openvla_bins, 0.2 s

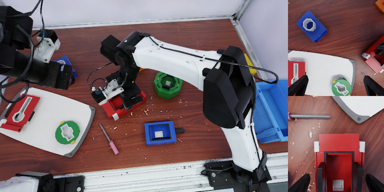R -85 9 612, -28 59 76, -58 -73 35, 89. L -267 -56 507, 3 7 100, 99 16 -5, 94. Camera 617, 0 -44 -90

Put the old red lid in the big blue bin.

127 129 128 128 128 128 241 128 128 128 128 128 128 255
